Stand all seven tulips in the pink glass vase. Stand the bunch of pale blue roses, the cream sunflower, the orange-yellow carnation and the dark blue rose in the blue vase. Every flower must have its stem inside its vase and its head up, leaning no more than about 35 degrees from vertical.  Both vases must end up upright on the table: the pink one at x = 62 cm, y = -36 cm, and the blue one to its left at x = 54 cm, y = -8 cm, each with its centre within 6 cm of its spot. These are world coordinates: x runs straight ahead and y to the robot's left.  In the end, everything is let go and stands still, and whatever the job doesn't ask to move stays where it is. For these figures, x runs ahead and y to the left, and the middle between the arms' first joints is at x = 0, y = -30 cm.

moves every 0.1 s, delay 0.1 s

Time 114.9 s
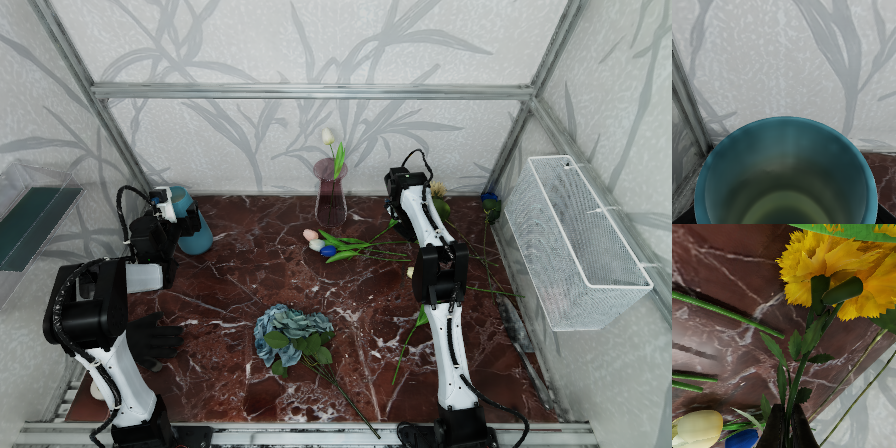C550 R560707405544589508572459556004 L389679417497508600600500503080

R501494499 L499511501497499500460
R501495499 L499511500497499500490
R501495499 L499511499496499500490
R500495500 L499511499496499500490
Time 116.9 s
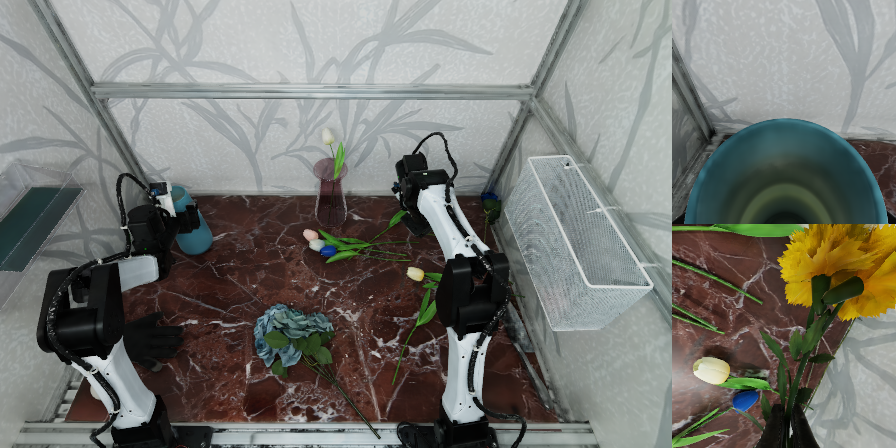C550 R558683396538588530576452544004 L389679416496522597600499505080

R497509502 L501458501513501501490
R499503501 L501459502514501502490
L501459503514501502490
R501497500 L500462504514500502490
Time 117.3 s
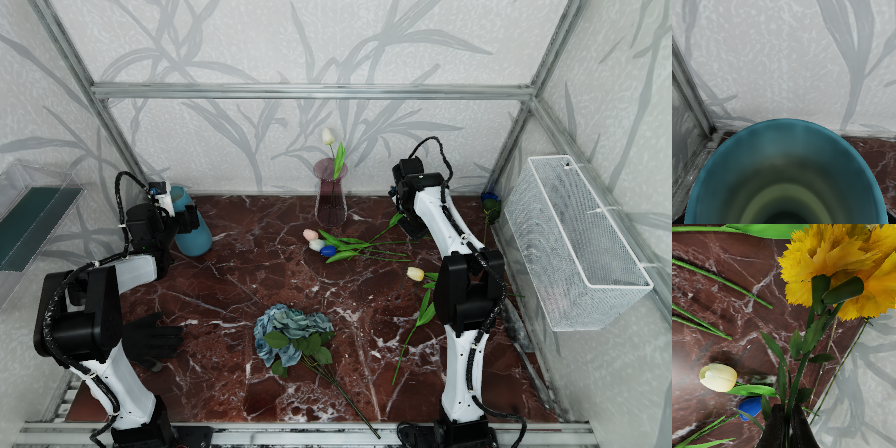C550 R557687396537589528576454545004 L389677416496523597600499505080

R501497500 L500466504513500502490
R501497500 L500472505511500502490
R501497500 L500477504510500501490
R501497500 L500481504508500501490
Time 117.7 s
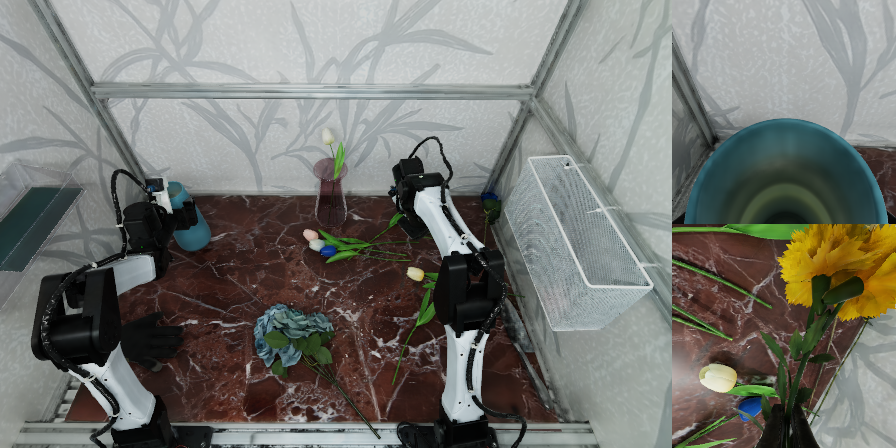C550 R557687396537589528576454545004 L389673416496517598600499505080

R500497500 L499484503507500501490
R501497500 L499488503505500501490
R501497500 L500493502
R500497500 L500498501
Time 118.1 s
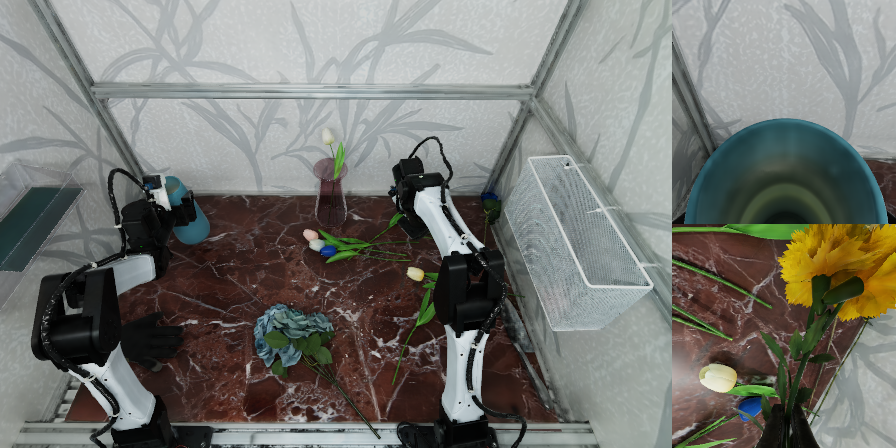C550 R557687396537589528576454545004 L389668417496511599600500505080

R500498500 L500502500
R500498500 L500505500
R501498500 L500505500
L500505500
L500505500
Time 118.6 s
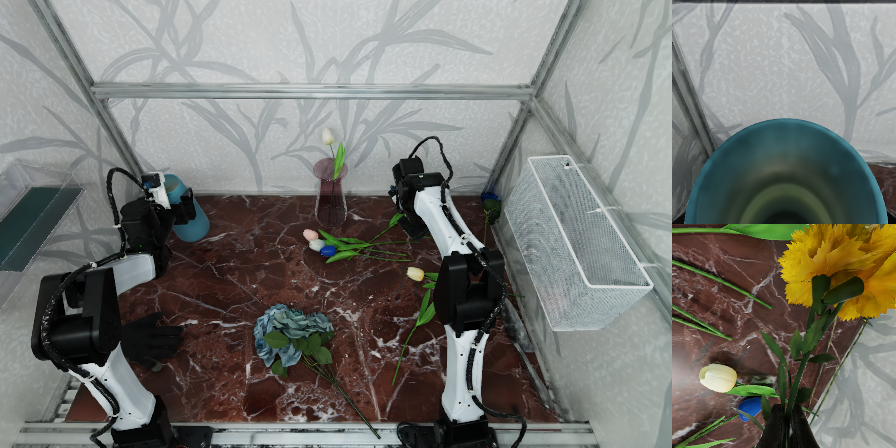C550 R557686396537588529576454545004 L389668417496510599600500505080

L501505500
L500505500
L500505500
L500505500
L506504499498501500490
L511504499
L525505497498504500490
L538505495498506500490
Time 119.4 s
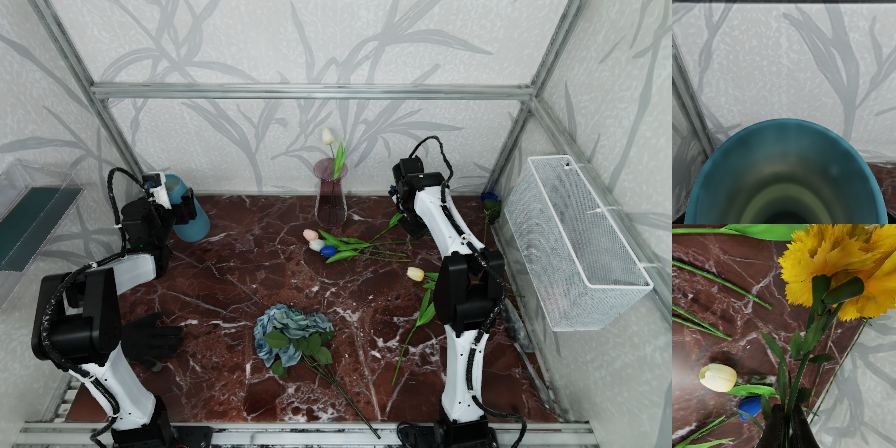C550 R557686396537589528576454545004 L391668417496510599600500504080

L534505494498506500490
L536505491498506500490
L536504489498505500490
L538503488499506500490
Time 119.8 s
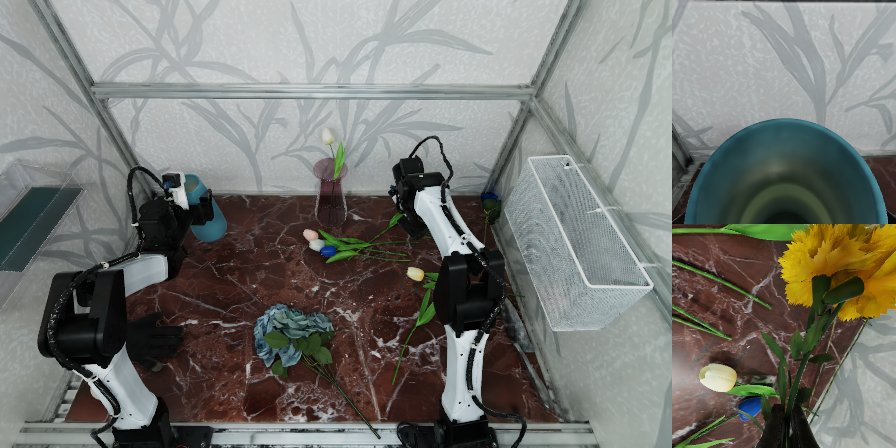C550 R557686396537589528576454545004 L404668417506511599600500494080

L541502488499506500490
L544502488499507500490
L543502488499506500490
L541502489499506500490
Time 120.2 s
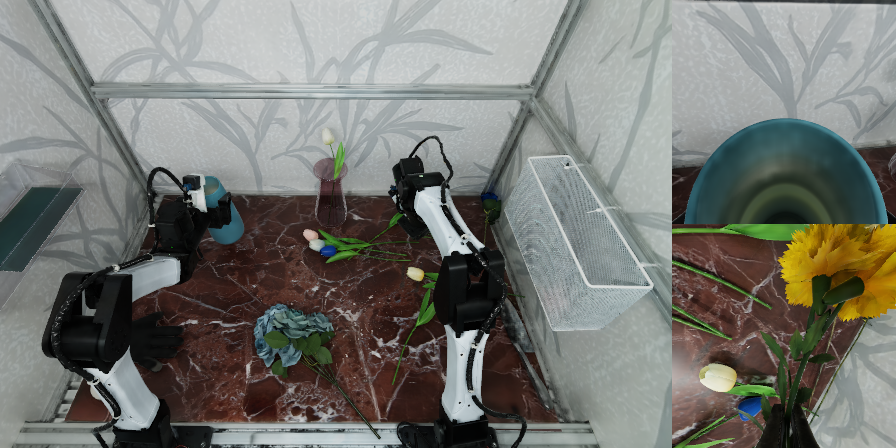C550 R557686396537589528576454545004 L422668415516511598599500484080

L539503489499505500490
L536504489499504500490
L523504491
L510513493
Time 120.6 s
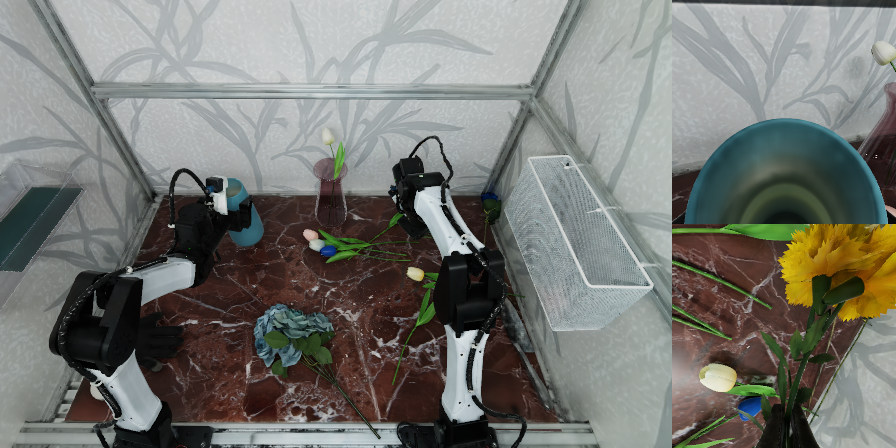C550 R557686396537589528576454545004 L434668412523511597597500477080

L499520496
L493526497499497500490
L494529498498497500490
L496532499
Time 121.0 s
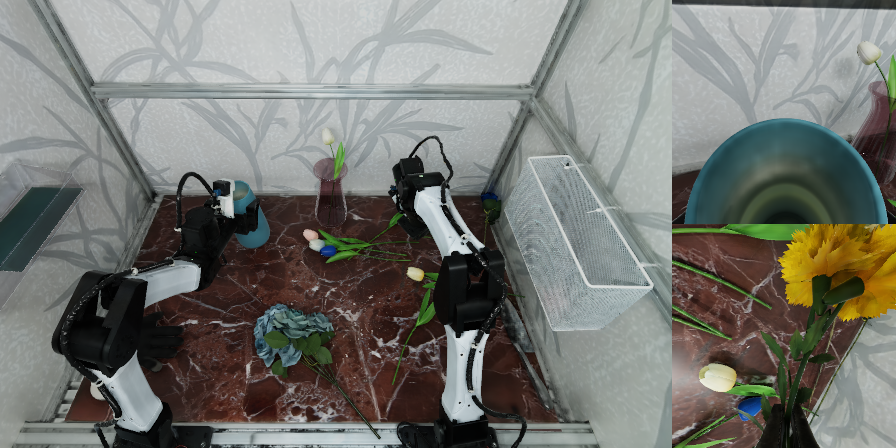C550 R557686396537588528576454545004 L436669411524509597597500476080

L496531499497498500490
L496530499497498500490
L496528499497498500490
L496527499
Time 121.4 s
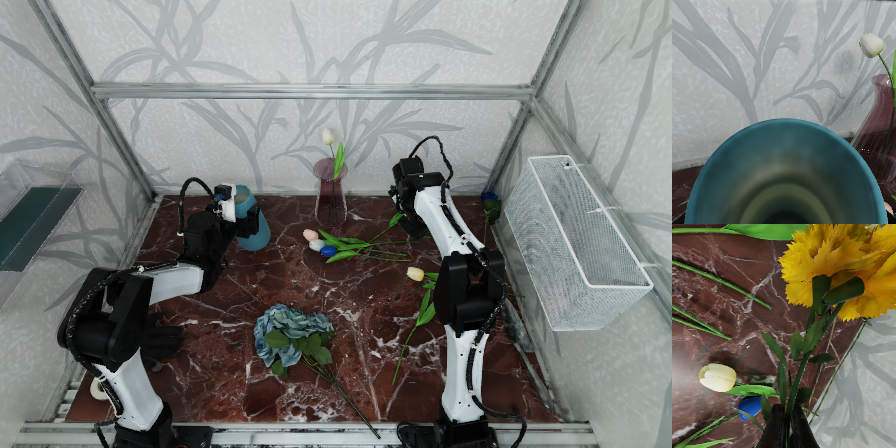C550 R557686396537588528576454545004 L435673412523509597597500476080

L496528498
L496529498497499500490
L496527498497499500490
L496525498497499500490
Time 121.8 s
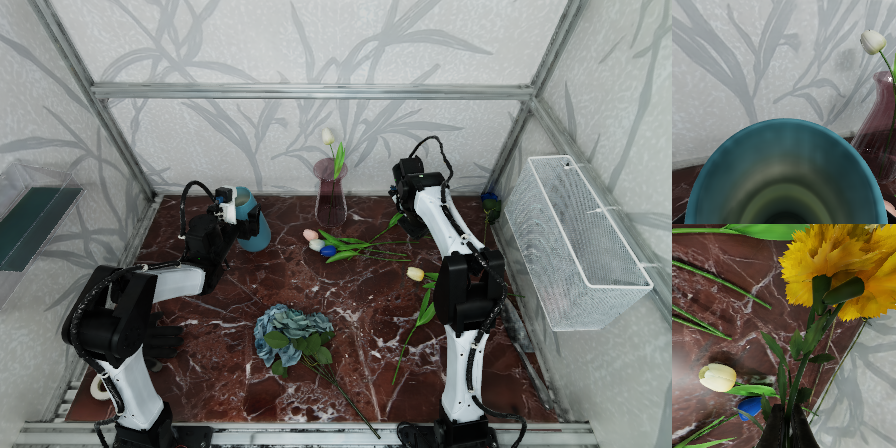C550 R557686396537588528576454545004 L435675412523508597597500477080

L496522498497498500490
L496520498497498500490
L496520497496499500490
L496521497496499500490
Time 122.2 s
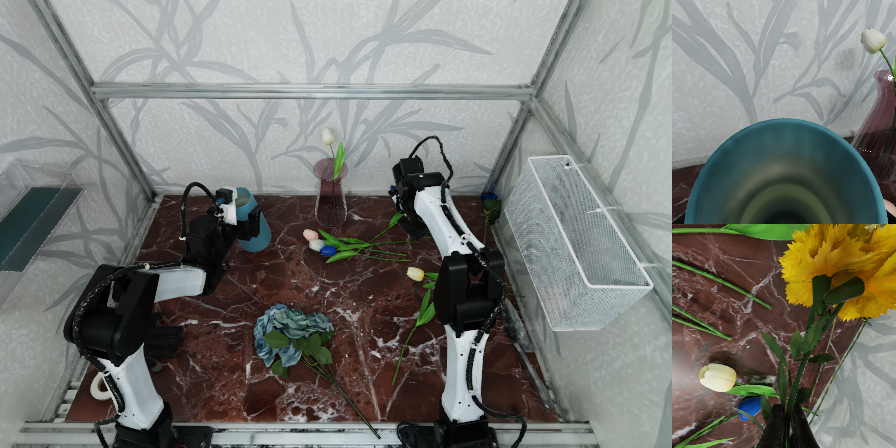C550 R557686396537588528576454545004 L435675412523508597597500477080

L496520498496499500490
L497516499497499500490
L497509500
L497509500497499501490
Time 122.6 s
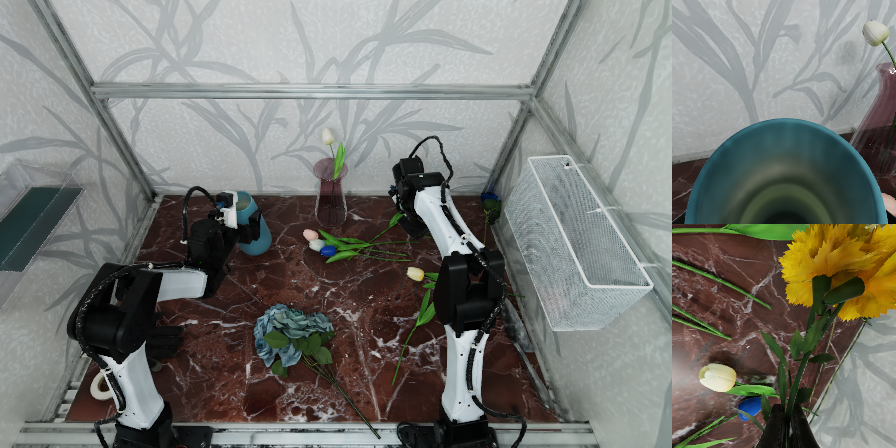C550 R557686396537588529576454545004 L435678411523508597597500477080

L497509500497499501490
L498509500497499501490
L498509500497499501490
L498508500497499501490
L498508499497499501490
L498508499497499501490
L498508499497500501490
L499508499497500501490
L499508499497500501516
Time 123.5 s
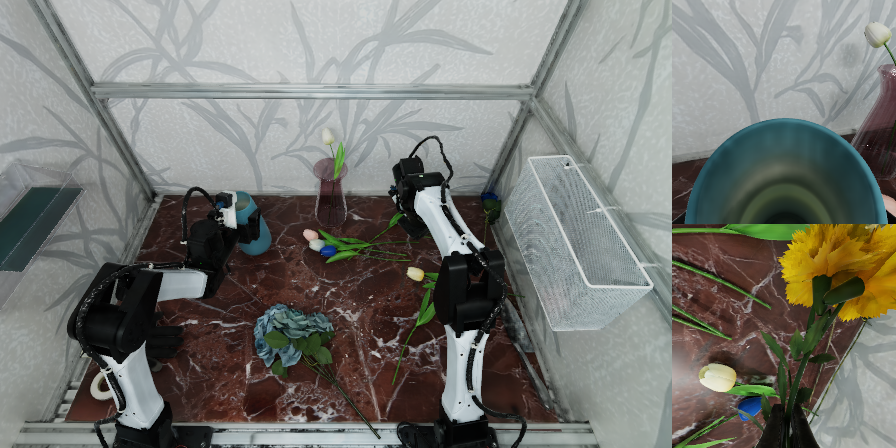C550 R557686396537588529576454545004 L435678411523508597597499477080

L499508499497500501516
L499508499497500501514
L502513499495501502500
L504514498494501502500
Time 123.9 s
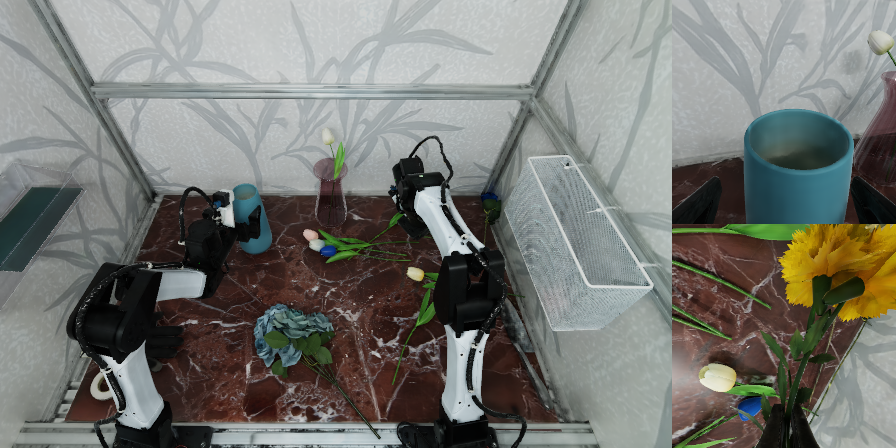C550 R557686396537588529576454545004 L433676412521505598598499479094

L504514498494501502500
L504513494495501501500
L503509491496501501500
L499504480
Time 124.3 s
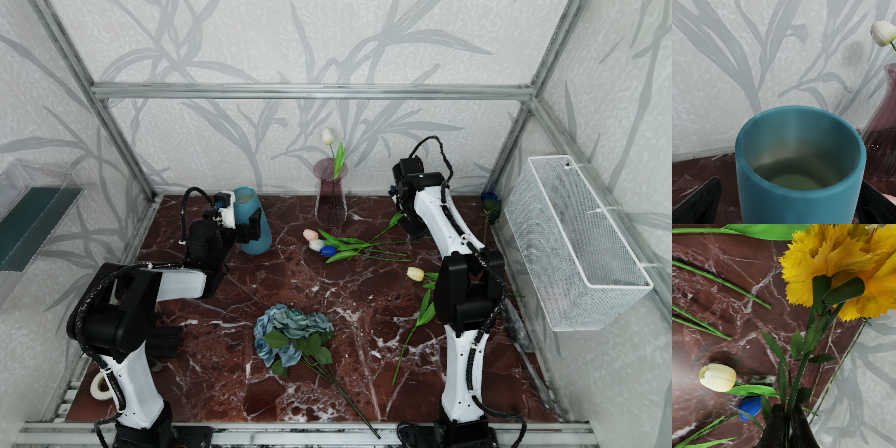C550 R557686396537588529576454545004 L433680411521510597598500479094

L496497472
L494488462
L494482459503501499500
L495483459504501499500
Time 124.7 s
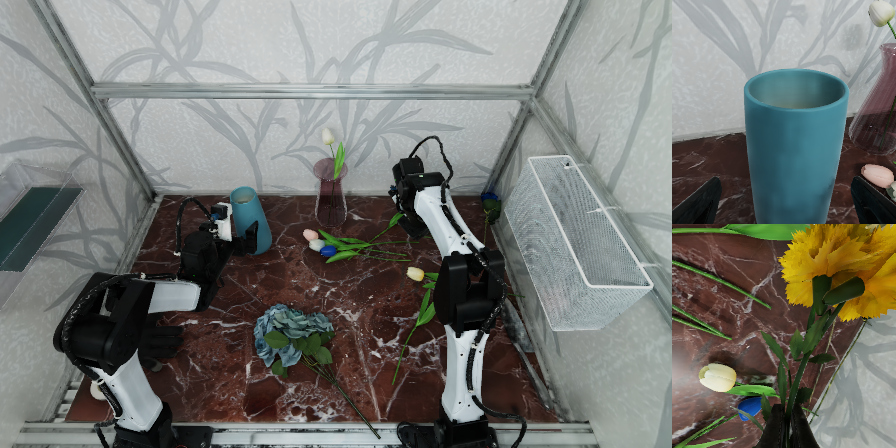C550 R557686396537588529576454545004 L431682400521514597598500479094

L494481460504505499500
L493479461504508499500
L492478465504509499500
L488467469503516499500
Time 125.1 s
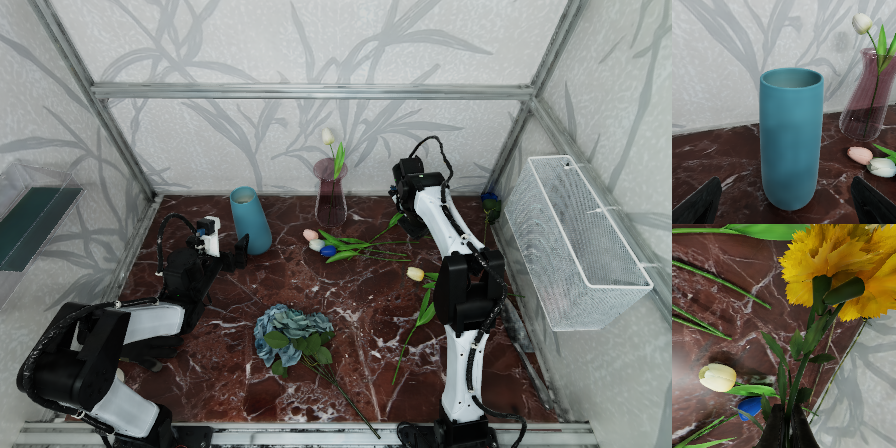C550 R557686396537588529576454545004 L427676387523511597597500477094

L485461471501523500500
L481452473499528500500
L486447474498533500500
L492445475496537500500
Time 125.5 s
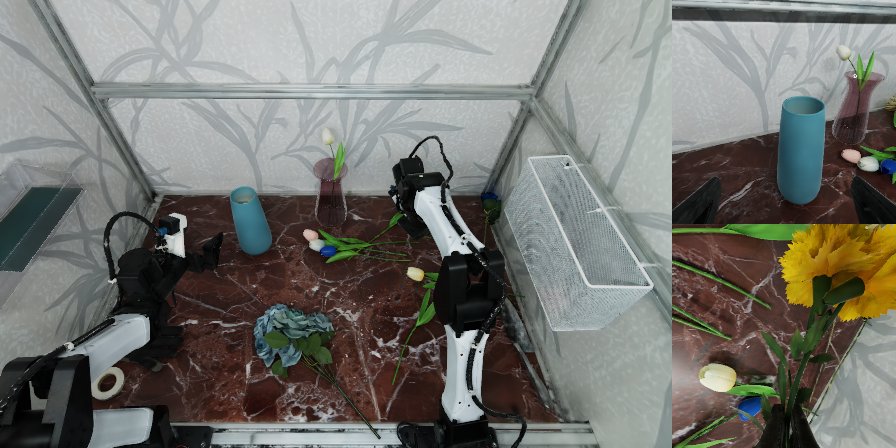C550 R557686396537588529576454545004 L414660381537506593593501463094

L494449473495538500500
L504472475494531499500
L514491479494523498500
L518507485493516498500
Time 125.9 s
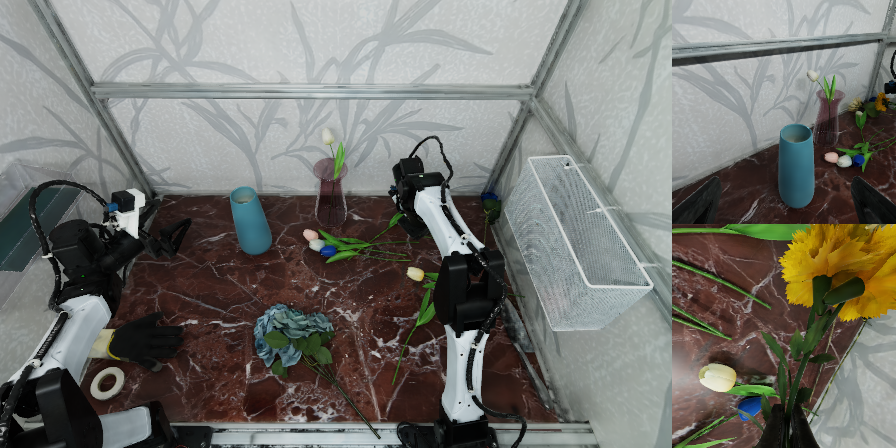C550 R557686396537588529576454545004 L409645377558507581581502442094

L513507491495510498500
L509502495497507499500
L507499497499505499500
L505498498499503499500
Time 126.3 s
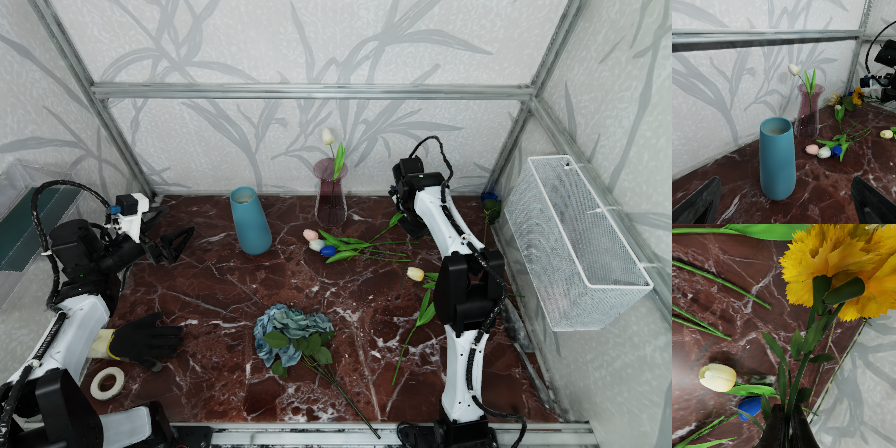C550 R557686396537588529576454545004 L412648375564509576577498436094

L502497500
L501497500
L501498501
hold
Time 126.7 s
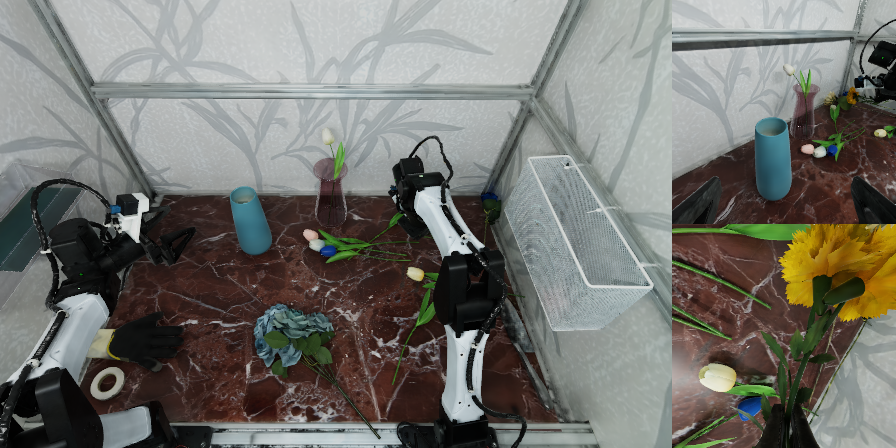C550 R557686396537588529576454545004 L413647375565509575576498435094

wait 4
R496497500501499501498
R493494499502499503498
R483486499504497508498
R474477498507494512498
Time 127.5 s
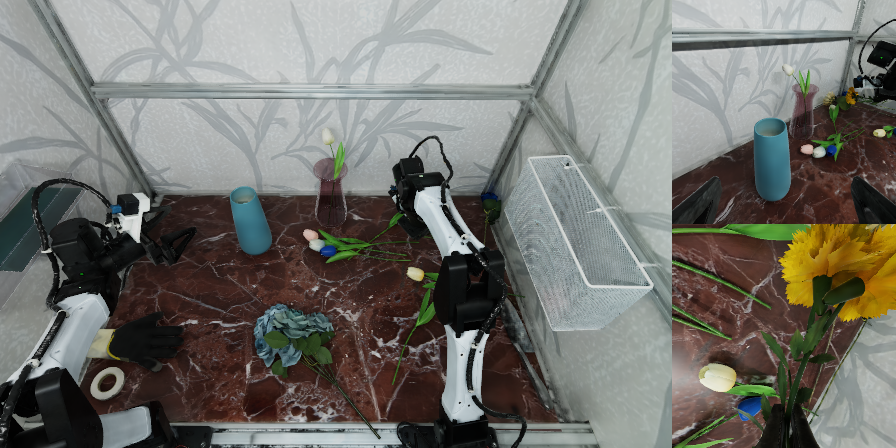C550 R557686396536589529577454545004 L413647375565509575576498434094

R461467497510492518498
R453461497512490522498
R448461497512489524498
R447465497512488525498
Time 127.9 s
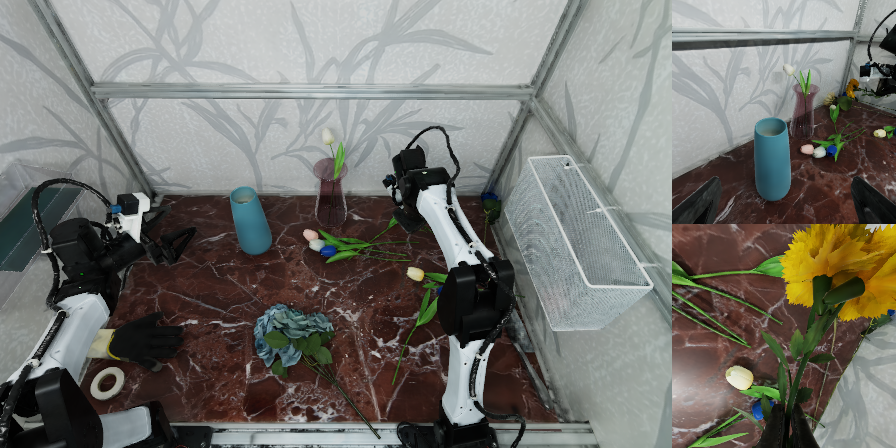C550 R546673395519589542580461546004 L413647375565509575576497435094

R446467497511488526498
R445467498511488526498
R444464499512489527498
R443463499512489527498
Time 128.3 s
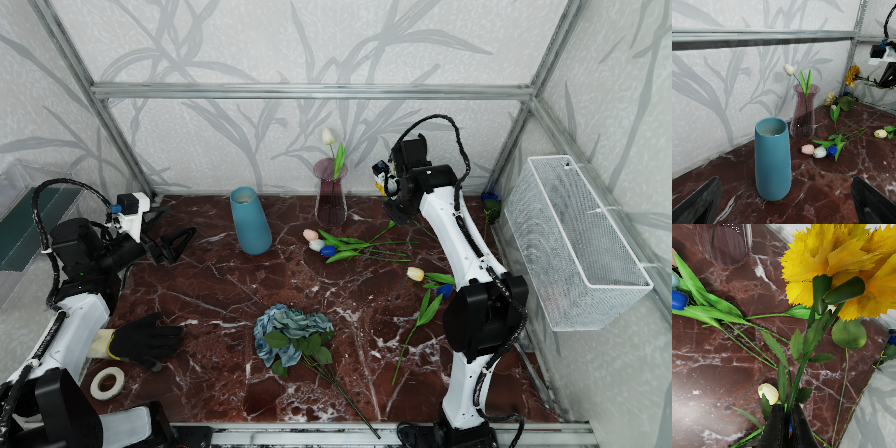C550 R533662394496585553581472551004 L413647375565509576576498435094

R443461499512488528498
R444459499513488528498
R444458499513488528498
R444457499513488528498
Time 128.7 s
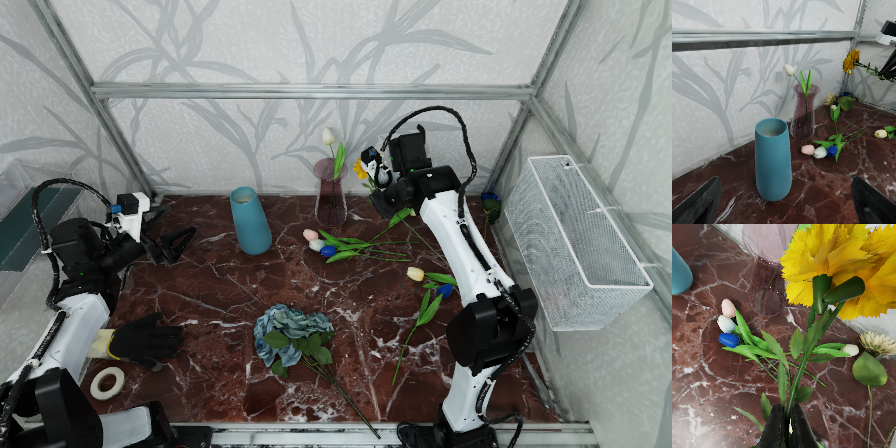C550 R520651393473575561581484556004 L413647375565509576576498435094

R443454499514487528498
R443453499514487528498
R444452499514487528498
R444449498515487529498
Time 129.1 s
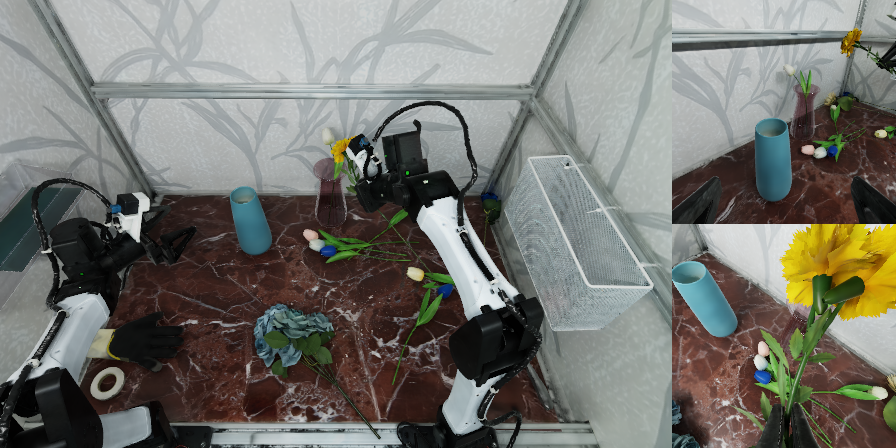C550 R505640393451558565578495563004 L413647375565509576576498435094

R445448497515487529498
R446446496515486529498
R447443496516486529498
R448442495516486528498
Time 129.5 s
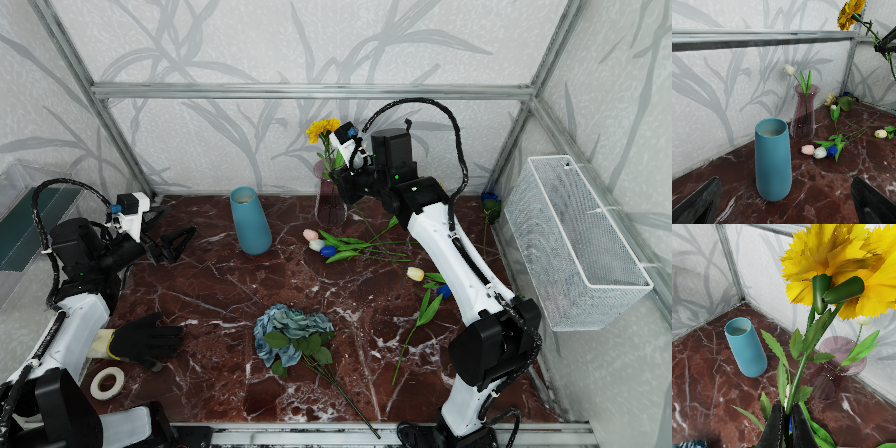C550 R491628392434537565571504570004 L413647375565509576576498435094

R448444494516486528498
R448447495515486528498
R448452497515486527498
R448458500513486526498
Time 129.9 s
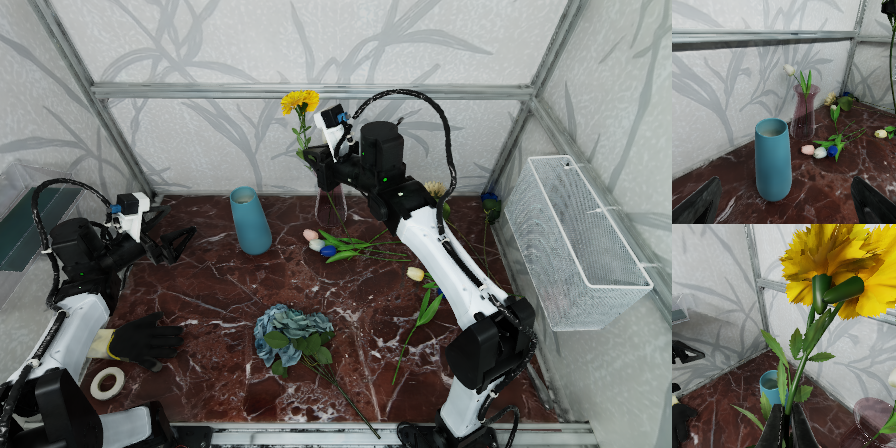C550 R477611389421508561561509578004 L413647375565509576576498435094

R449460501513486526498
R450455498514487526498
R453452496516487527498
R455452496517488527498
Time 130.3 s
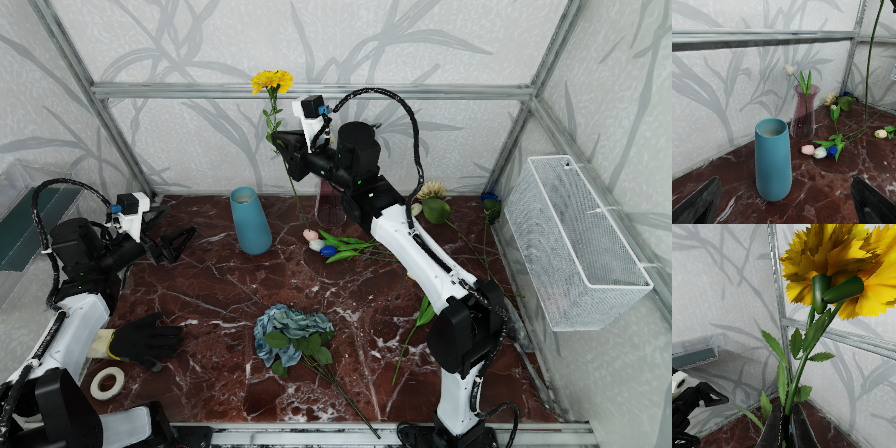C550 R462602390416484552550512586004 L413647375565509576576498435094

R462468504517490524498
R469487511515493520498
R475503515513495515498
R484507512508497510498
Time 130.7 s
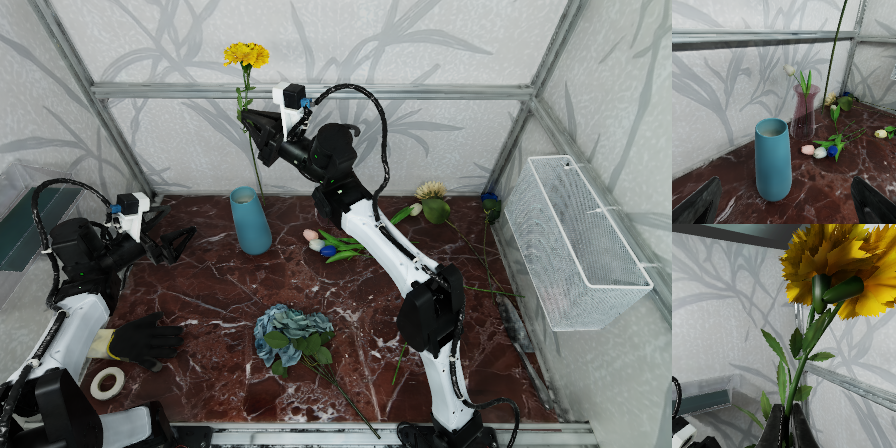C550 R451594393418460541542507591004 L413647375565509576576498435094

R487507508507498508498
R489504505507498508498
R489501505508498508498
R488509507506498506498
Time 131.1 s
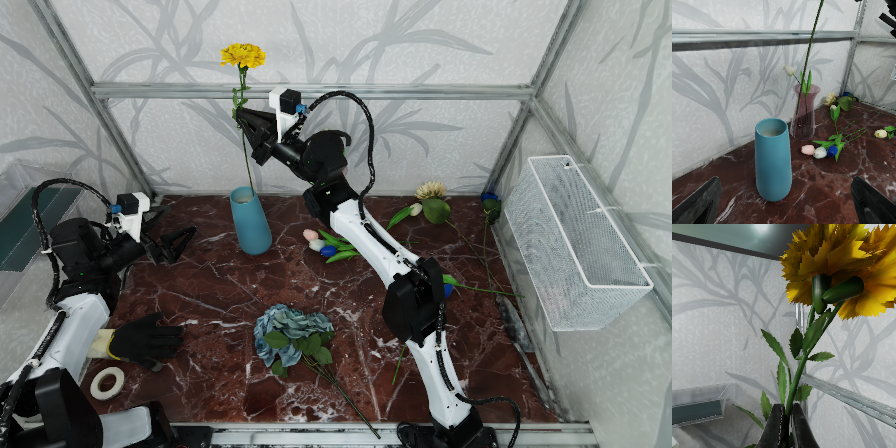C550 R449593395421452537541503591004 L413647375565509576576498435094

R487516510503498504498
R486519510502498503498
R487518510502498504498
R487518509501498504498
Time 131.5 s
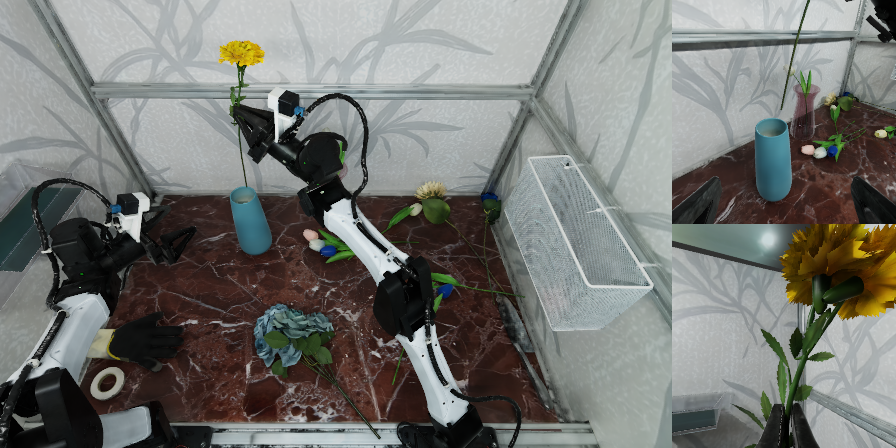C550 R447594397422447534540500592004 L413647375565509576576498435094

R488517507
R490517506
R491515505
R493513504
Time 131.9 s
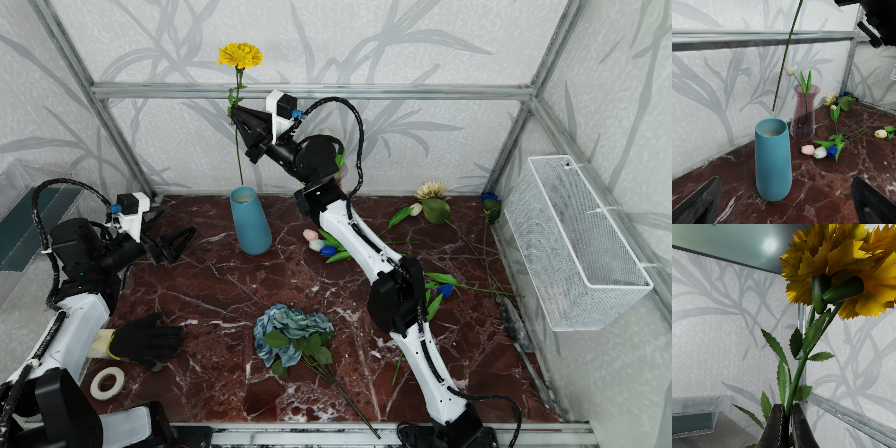C550 R446595398423445533540499592004 L413647375565509576576498435094

R492514505
R492516506
R492516506
R494513504
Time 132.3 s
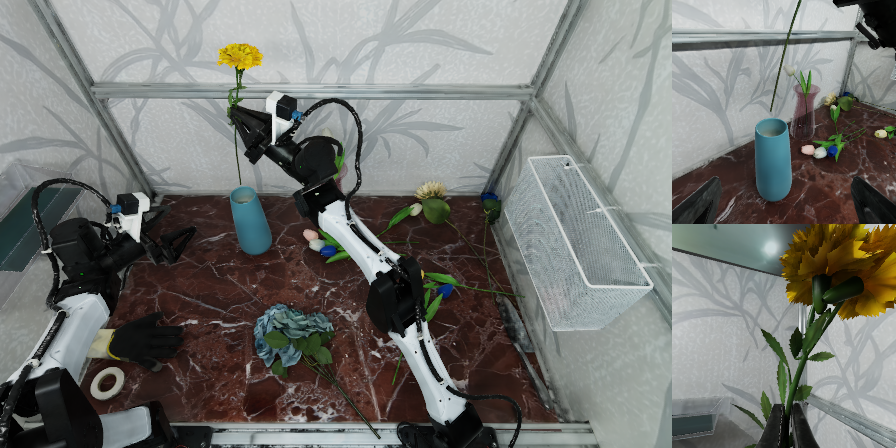C550 R445597398423445533539500592004 L413647375565509576576498435094

R497505502
hold
R501498499
R501498499
hold
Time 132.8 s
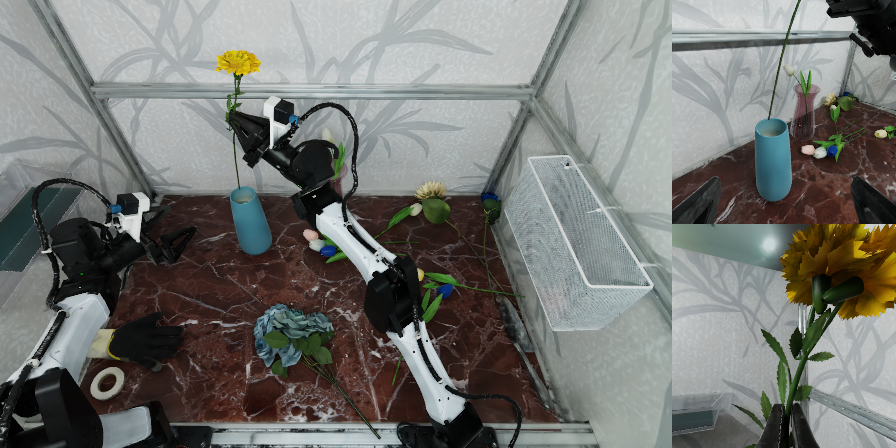C550 R444599399423445533539501592004 L413647375565509576576498435094

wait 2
R499503502499501498509
R497507503498501497500
R491519508496502495500
R486530513493502492500
R481541517490503489500
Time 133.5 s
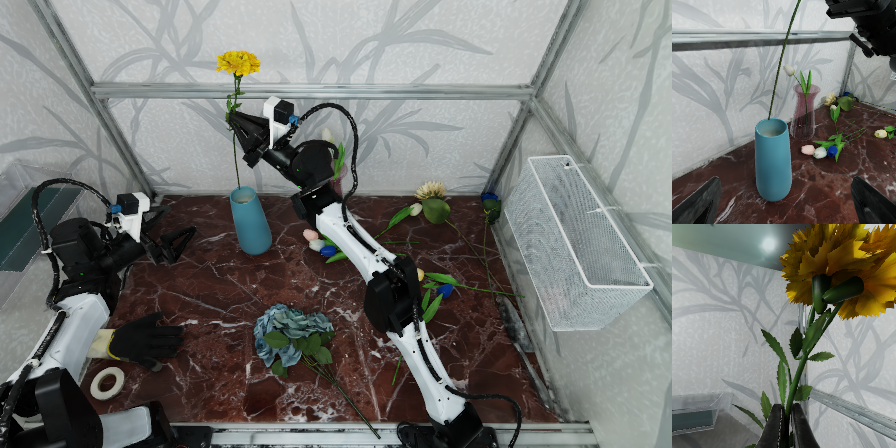C550 R444600400423446534539502592004 L413647375565509576576498435094

R478551520488503487500
R479553521489502487500
R479559522489502486500
R480561521489502486500
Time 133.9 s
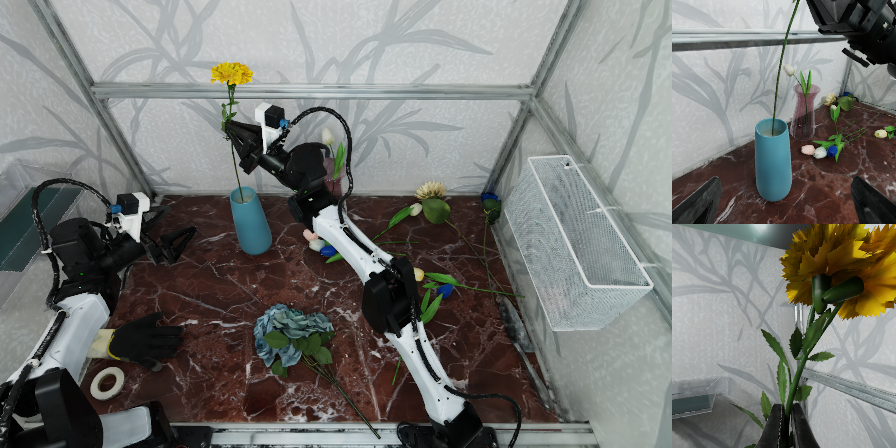C550 R438612404418459540541507591004 L413647375565509576576498435094

R483554517491501487500
R485552514493501488500
R485554514494501488500
R486553512495500489500
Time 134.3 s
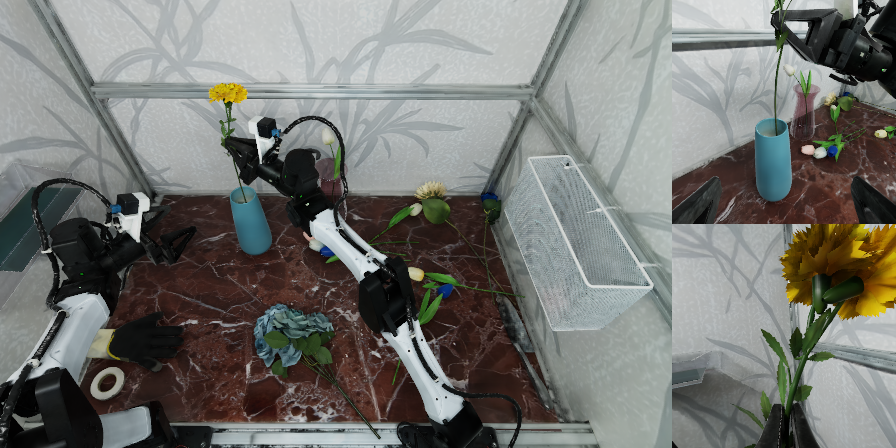C550 R435623408416468544543510590004 L413647375565509576576498435094

R485557513495500488500
R485557512496500488500
R487549509497499489500
R489540506498499491500
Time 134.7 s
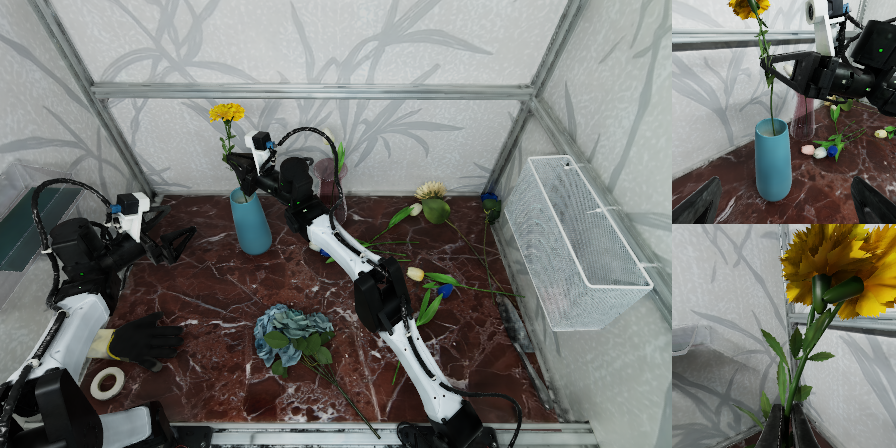C550 R432640412414480546545511589004 L413647375565509576576498435094

R491529504500499493500
R492520501501498494500
R493516501502498495500
R494515500501498495500
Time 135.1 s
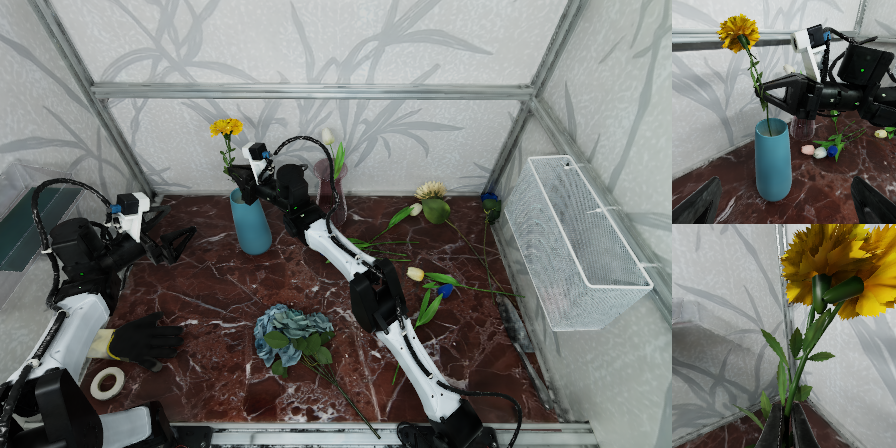C550 R430648414413486547546510588004 L413647375565509576576498435094

R495515499501498496500
R496515498501498497500
R496514497502498498500
R496516497501498498500
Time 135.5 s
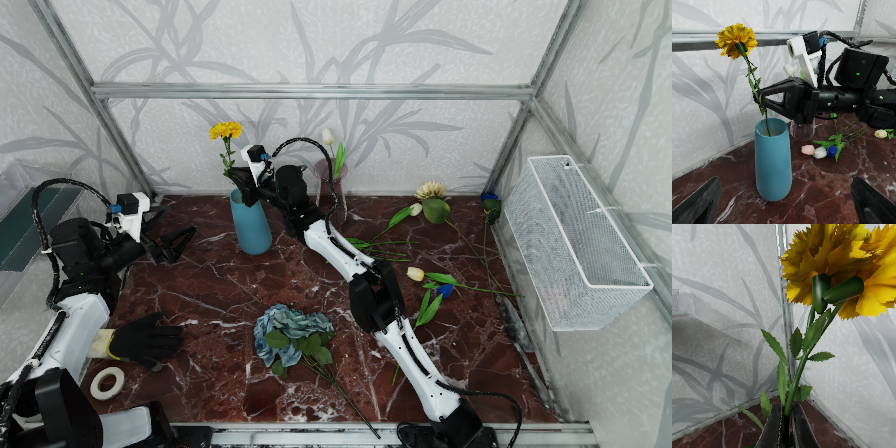C550 R429650415413488547546510588004 L413647375565509576576498435094

R496516497501498498500
R497512497502498499500
R498507497503498500500
R498505497503498500500
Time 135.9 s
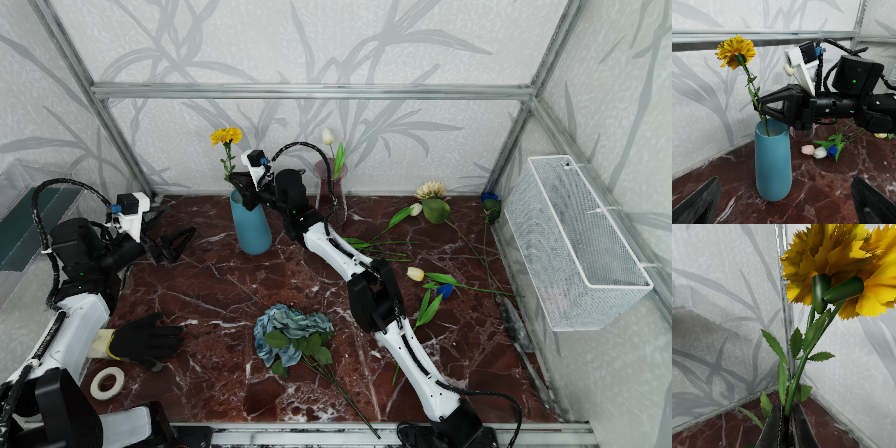C550 R429654415413489547546511588004 L413647375565509576576498435094

R498504497503498499500
R498504497503498499500
R498504497502498499500
R498504497502498499500
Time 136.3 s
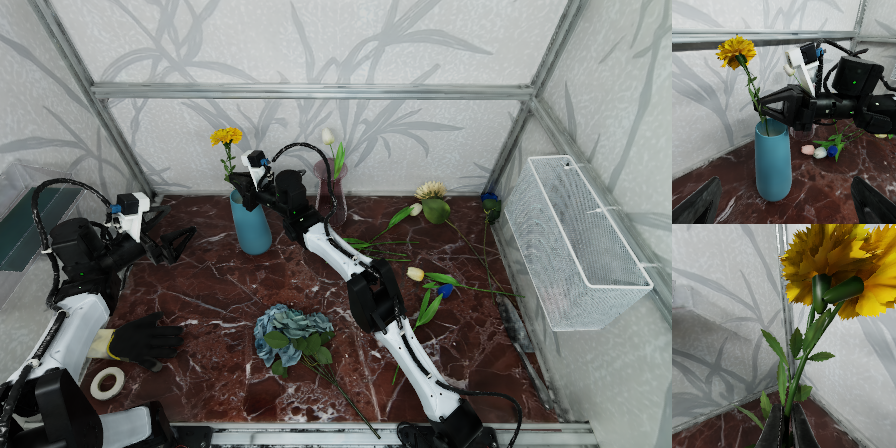C550 R429654415413489547546510588004 L413647375565509576576498435094

R498505497
R499504498
R499503498
hold
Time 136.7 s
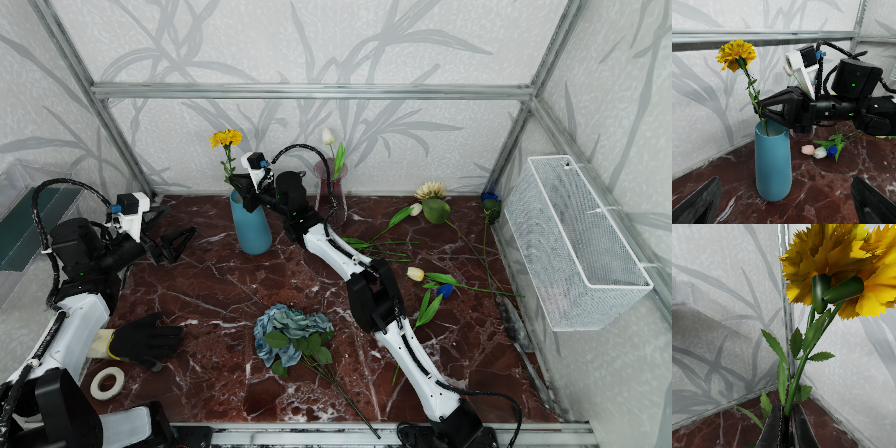C550 R429655414412489547546508588004 L413647375565509576576498435094

hold
hold
hold
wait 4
R500498500500500500525
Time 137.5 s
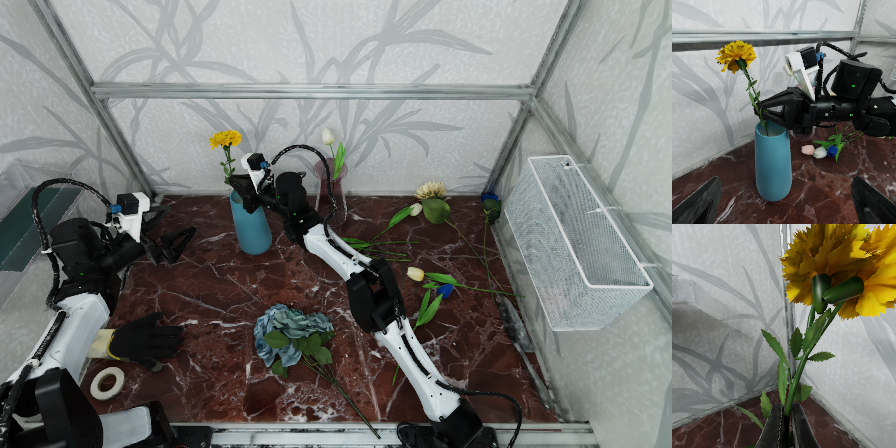C550 R429656414412489546545508589004 L413647375565509576576498435094

R500498500500500500525
R500498500500500500515
hold
hold
